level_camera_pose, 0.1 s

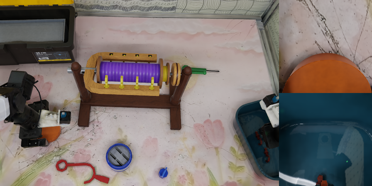R 432 801 257, -12 92 38, 96 0 29, 6. L -263 826 259, 20 98 0, 8 -1 -100, 88. Camera 843, 4 90 43, 100 -4 0
R608700314488592538596500529006 L434706315520598500508499400088

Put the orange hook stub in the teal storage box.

R608700314488592539596500529030 L434706315520598500508499400046
